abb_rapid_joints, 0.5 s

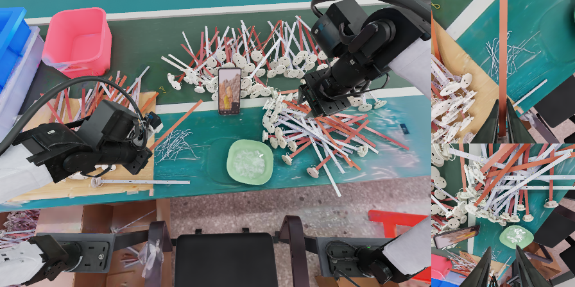R joints 26 115 117 -85 -1 94, 363 -222 191, 10 7 -99, -92 -37 -12, 36. L joints -36 87 58 -41 0 1, 269 202 97, 29 -21 -94, -61 -79 -1, 10. Camera 96 2 610, 37 1 -93, 1 -100 -1
T_ROB_R: MoveAbsJ [25.6,115.2,116.9,-85.4,-0.7,93.9], vmax, fine, tool0;
T_ROB_R: g_MoveTo 35.9;
T_ROB_L: MoveAbsJ [-36.5,86.7,58.4,-41.3,0.2,1.2], vmax, fine, tool0;
T_ROB_L: g_MoveTo 9.7;

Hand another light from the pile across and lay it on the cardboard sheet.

T_ROB_R: MoveAbsJ [25.2,113.9,116.4,-85.9,-0.7,93.5], vmax, fine, tool0;
T_ROB_R: g_MoveTo 36.6;
T_ROB_L: MoveAbsJ [-27.8,85.9,49.9,-32.8,-1.3,-4.0], vmax, fine, tool0;
T_ROB_L: g_MoveTo 0.0;
